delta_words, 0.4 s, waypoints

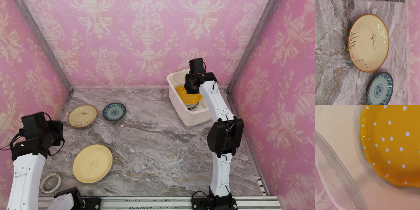R 174 656 663, -7 76 64, 5 64 -76, 5. L -439 654 386, -22 68 69, 8 -70 71, 29. Camera 883, 0 78 62, 100 0 0

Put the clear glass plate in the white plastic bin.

R right 30 down 13 away 3 tipaway 1 ccw 1 close 5 L right 0 open 1
